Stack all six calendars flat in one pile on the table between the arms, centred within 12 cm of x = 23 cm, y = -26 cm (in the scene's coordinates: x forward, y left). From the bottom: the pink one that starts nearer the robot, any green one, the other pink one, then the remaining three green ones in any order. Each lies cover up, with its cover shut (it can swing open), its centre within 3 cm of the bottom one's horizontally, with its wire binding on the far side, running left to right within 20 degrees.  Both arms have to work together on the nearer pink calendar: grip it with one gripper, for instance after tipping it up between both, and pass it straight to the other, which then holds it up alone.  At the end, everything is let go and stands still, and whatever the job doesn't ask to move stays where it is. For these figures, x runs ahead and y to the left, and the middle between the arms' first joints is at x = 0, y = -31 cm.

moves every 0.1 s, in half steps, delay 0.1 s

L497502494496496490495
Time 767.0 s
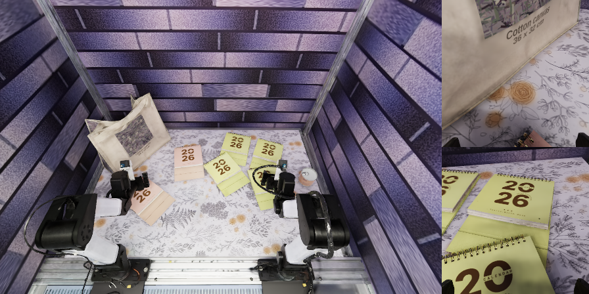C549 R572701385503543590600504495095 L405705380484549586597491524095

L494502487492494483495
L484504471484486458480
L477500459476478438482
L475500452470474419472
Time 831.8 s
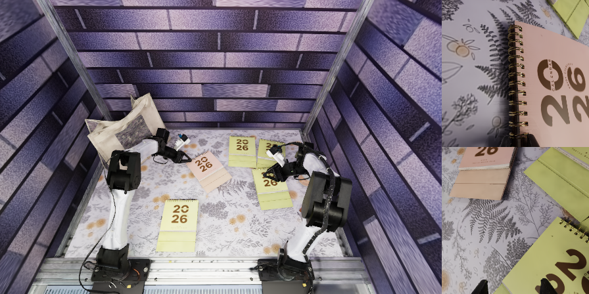C549 R558691378430568524559535573042 L463716411577563510554444437015

L501412507507500499490
L501416516511500498490
L499418520516500497490
L502420523517500495490
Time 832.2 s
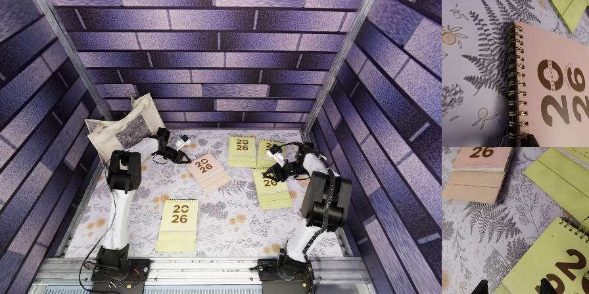C549 R558691378430568524559535573042 L463714408576565506555442440015

L502422526520500495490
L502422526520500495490
L501424528522500494490
L502426526522500494490
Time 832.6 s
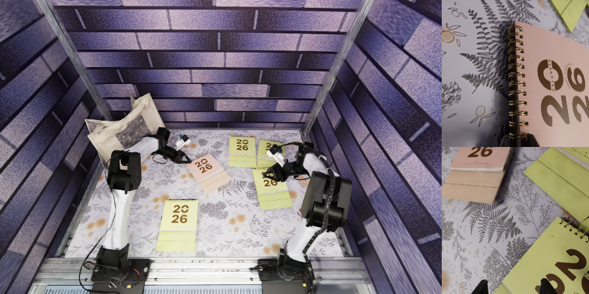C549 R558691378430568524559535573042 L463713408575566505555442440015

L500434521517500495490
L502444517514500495490
L502462511510500496490
L503488503
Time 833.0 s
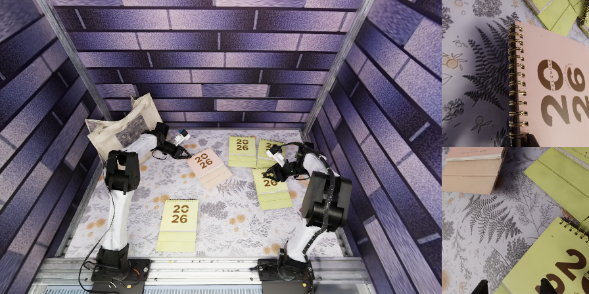C549 R558691378430568524559535573042 L464705411576564510554446436015

L501504499
L500510497
L502510496
L502510496
L502510496
L500510497
L500510497
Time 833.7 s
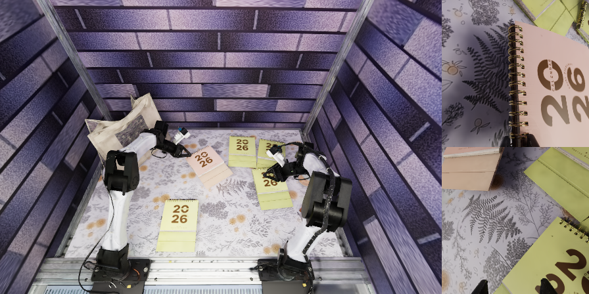C549 R558691378430568524559535573042 L464704411576564511554446435015

L500510497
L500510497
L500512497
L500512497
L497504484500504503490
L492498470504508507490
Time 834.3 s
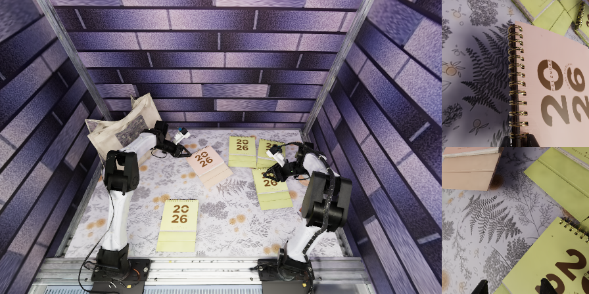C549 R558691378430568524559535573042 L464704411577563510554446435015

L480490427505522509490
L470472395511534509490
L460454366515544508490
L453450353517550504490
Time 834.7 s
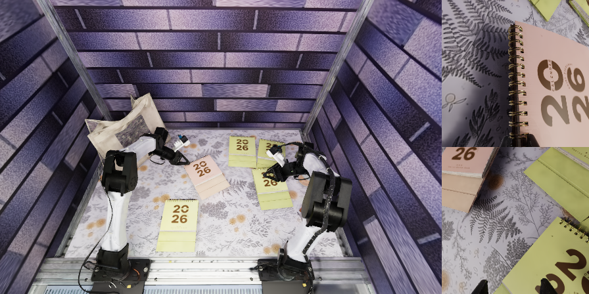C549 R558691378430568524559535573042 L462707399576565501548445431015

L450460343513554502490
L449474333508558500490
L452482331504558502490
L450482329503558503490
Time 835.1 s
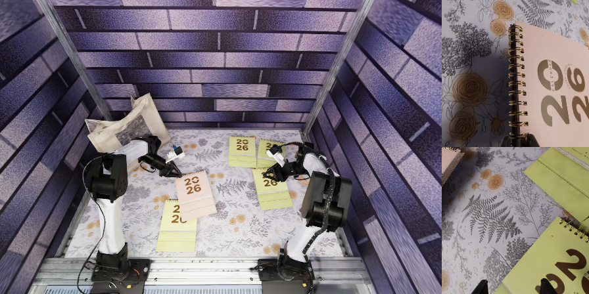C549 R558691378430568524559535573042 L455704378575565486529449419015

L456492359504550504490
L460506388503540506490
L470518428500528506490
L475524452497518508490
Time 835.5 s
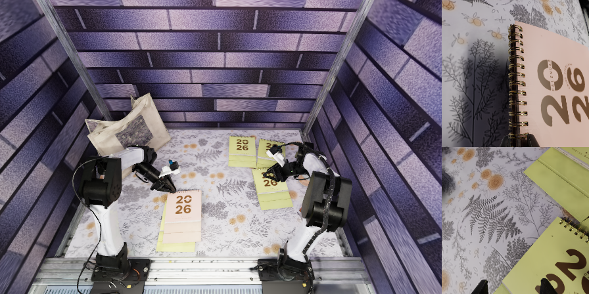C549 R558691378430568524559535573042 L451704360572564472509452413015

L480518469497510508490
L480518475495506510490
L481514476492506510490
L483510481495506510490
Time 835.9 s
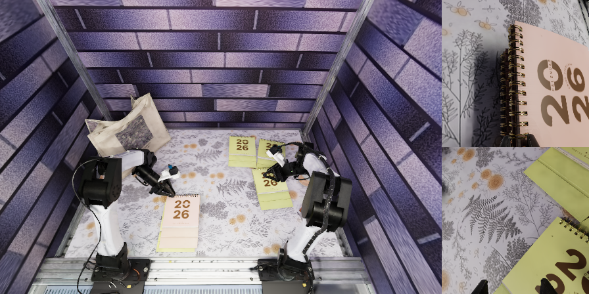C549 R558691378430568524559535573042 L451707358571564470506452412015

L484510482495506510490
L484510482495506510490
L484510482495506510490
L484510482495506510490
L484510482495506510490
L485508484495506507490
L488506489497504506490
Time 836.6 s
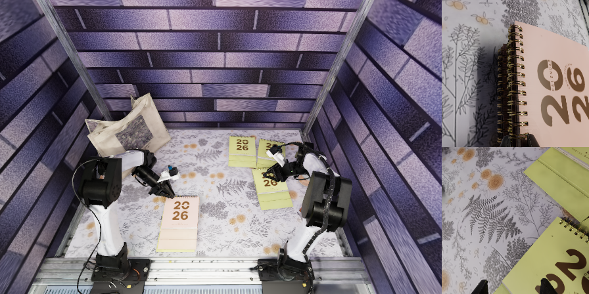C549 R558691378430568524559535573042 L450707356569565469506451413015

L493504493
L496504496
L497502497
hold
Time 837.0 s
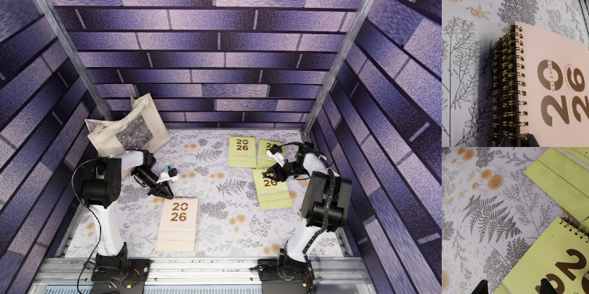C549 R558691378430568524559535573042 L449707356568566467506451413015

hold
hold
hold
L501500501500500500514
L501498501500500500508
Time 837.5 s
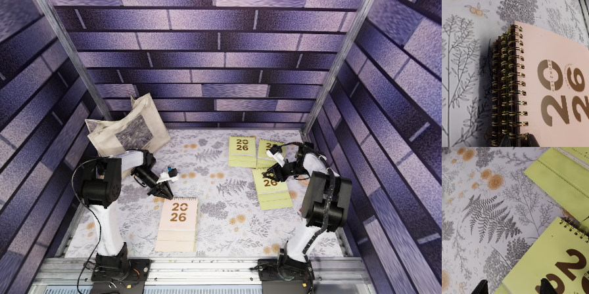C549 R558691378430568524559535573042 L448707355568566467505451413016

R506502503500508500505 L500492503500500500518
R511506506501516499505 L503484506499498499510
R526516514502538496512 L504472510499498499514
R541518525505558493510 L503460516500498497508
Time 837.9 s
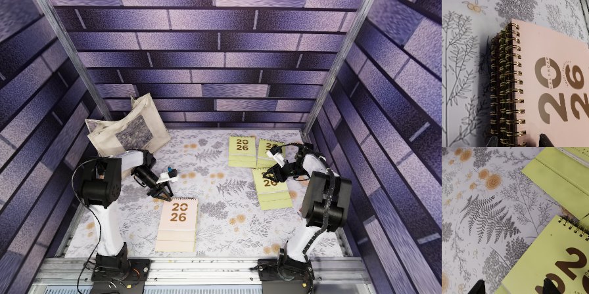C549 R559693378431568525561536570048 L448707355567566466505451413036

R558514540509576489516 L503450521500498497505
R569512556513588485511 L503442521
R578514565515594484516 L473442511501472499500
R580512568516598482511 L439446498503448503500
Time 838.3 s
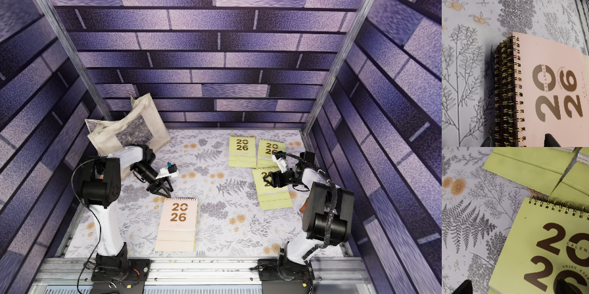C549 R564700377446572544582535545068 L448702358567567467505452413043

R576504566518590484512 L405454484507422505500
R568492563519580485507 L390458489517408506500
R558480555520562487506 L387472494519402507500
R547474546520548490500 L385480501519400507500
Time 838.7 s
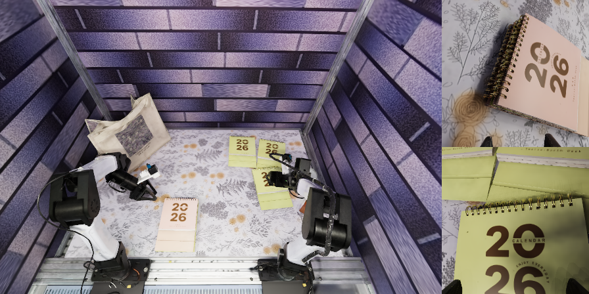C549 R573706381472575560595529509083 L431697350571570494540453421043

R534474534519530491500 L384484506519400507500
R523474525516518494500 L379482504521400508500
R516476521513510494500 L391480505519412507500
R510478518513508494500 L402480508518424508500
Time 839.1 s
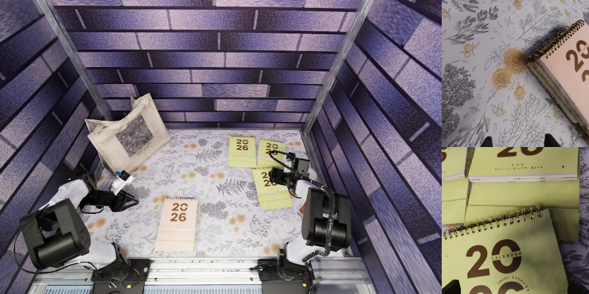C549 R576706384482574565596527496085 L412696344559574534578461451043

R509478516513506494500 L427484512515444505500
R506478516513504494500 L447486513513460505500
R505480514512502495500 L469486517511478503500
R504482510507502496500 L481486517510488502500
